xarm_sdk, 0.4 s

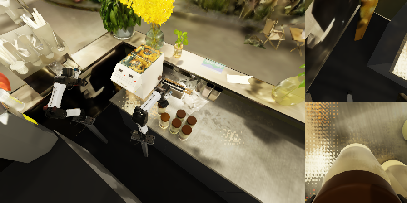R 287 -405 196, 20 -11 -97, -58 -81 -3, 82. L 238 349 282, 59 5 -80, 15 -99 5, 94. Camera -357 -505 1226, 52 16 -84, 29 -96 0
right.set_servo_cartesian([286.6, -405.1, 196.4, -178.3, -12.7, -36.0])
right.set_gripper_position(733)
left.set_servo_cartesian([238.2, 349.0, 281.5, 176.2, -36.4, 11.0])
left.set_gripper_position(841)

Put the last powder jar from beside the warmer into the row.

right.set_servo_cartesian([302.0, -456.0, 194.9, -178.0, -15.2, -49.2])
right.set_gripper_position(557)
left.set_servo_cartesian([238.3, 348.9, 281.5, 176.2, -36.3, 11.0])
left.set_gripper_position(850)
